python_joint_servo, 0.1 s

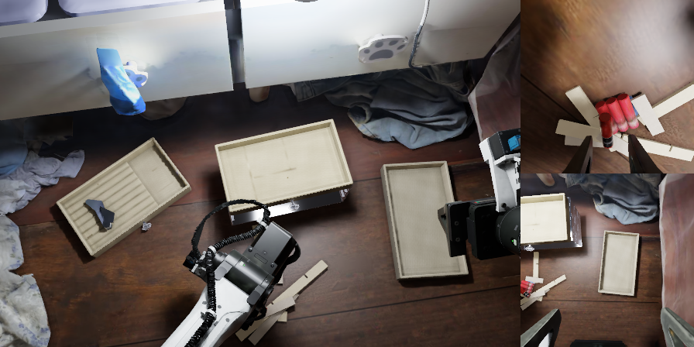R joints -12 76 99 -85 -7 -12, 269 -288 323, 48 2 -88, 2 -100 -1, 94. L joints -43 102 67 -56 0 -95, 224 39 57, 0 0 -100, 78 -62 0, 32. Camera 143 26 967, 32 -5 -95, -14 -99 0
right.servo_j([-0.210, 1.323, 1.719, -1.477, -0.119, -0.202])
right.gripper.move(0.094)
left.servo_j([-0.758, 1.773, 1.175, -0.978, 0.000, -1.654])
left.gripper.move(0.032)

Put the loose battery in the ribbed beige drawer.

left.servo_j([-0.798, 1.768, 1.165, -0.975, 0.000, -1.725])
